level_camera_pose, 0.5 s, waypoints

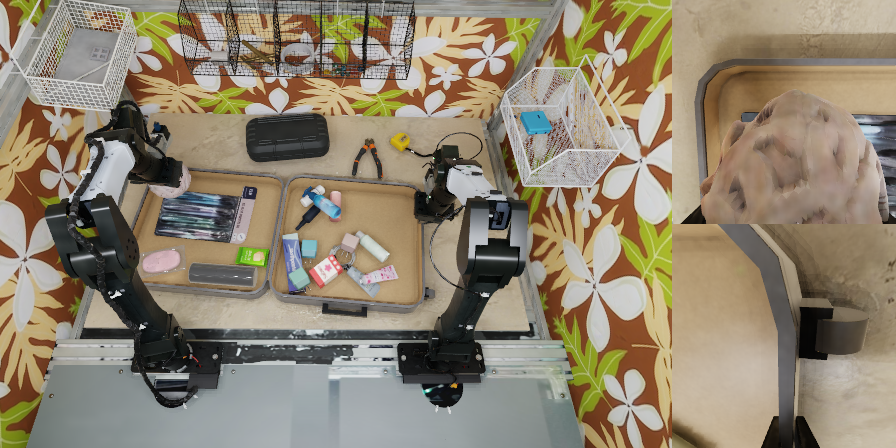R 252 906 504, -15 99 7, 98 15 -8, 9. L -424 830 576, 2 94 33, 100 1 -9, 71. Camera 958, 2 88 47, 100 -2 0
R563726376485599507598515492009 L394707394502594533600501491071

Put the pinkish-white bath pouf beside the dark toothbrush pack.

R563726376485599507598515492005 L393717395503594533600500490066
